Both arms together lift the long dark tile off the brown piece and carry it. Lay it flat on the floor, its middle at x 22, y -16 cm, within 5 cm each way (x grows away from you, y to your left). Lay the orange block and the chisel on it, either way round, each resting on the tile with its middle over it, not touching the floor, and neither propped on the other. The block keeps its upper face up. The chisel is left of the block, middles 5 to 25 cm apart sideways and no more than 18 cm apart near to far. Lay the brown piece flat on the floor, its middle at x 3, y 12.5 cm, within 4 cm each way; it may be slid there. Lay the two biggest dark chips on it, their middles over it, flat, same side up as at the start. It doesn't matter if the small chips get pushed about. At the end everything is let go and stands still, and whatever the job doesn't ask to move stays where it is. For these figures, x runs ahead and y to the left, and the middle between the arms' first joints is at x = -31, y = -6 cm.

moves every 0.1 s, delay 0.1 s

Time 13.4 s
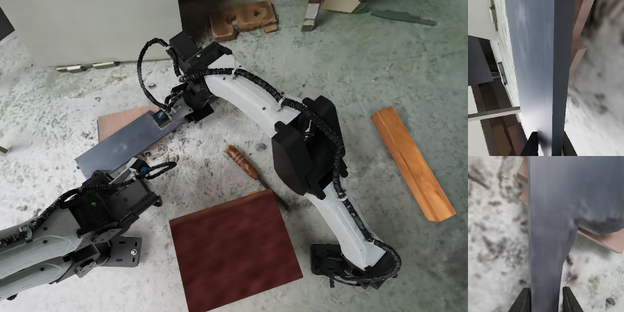C575 R462641317449586490440474575028 L411637277442552563528585456018

R496449491504499508490 L495486497501500500500
R494454493504498508490 L494489497
R493458494504498508490 L494492497
R493462494504498507490 L494492497502498500500
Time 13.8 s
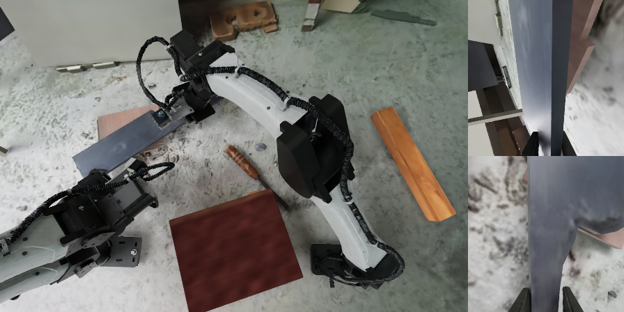C575 R463639316450586490441475577028 L412634277444552565526585454017

R493466494503498507490 L494493498502498499500
R493469494503498506490 L494494497502498499500
R493472494503498506490 L494496498503497499500
R493475494502497506490 L494497497502496499500
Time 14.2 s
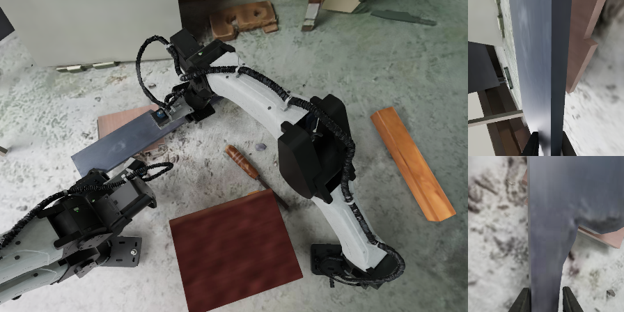C575 R463638316450586490442475577028 L412633277445552565525585454017

R494478494502497505490 L494497497503496499500
R493481494501497505490 L494497497503496499500
R493480494501497505490 L494497498502496499500
R493480494501497505490 L494497498502496499500
R493480494502497505490 L494498498502497499500
R493481494502497505490 L495498498502497499500
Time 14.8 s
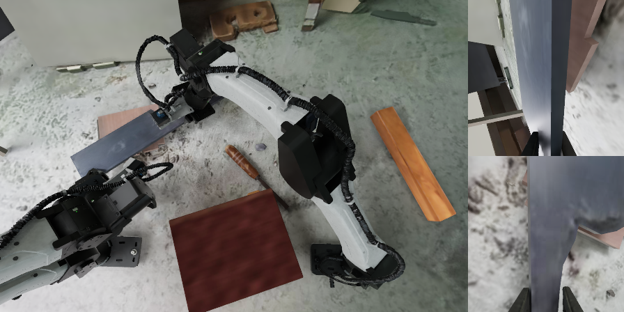C575 R463638316449586490442475577028 L412632276445552565525585454017

R494481495502498505490 L496499499502497499500
R495481496502498505490 L497500499502497499500
R495482496502497505490 L497500500503497499500
R496482495502497504490 L497500500502498499500
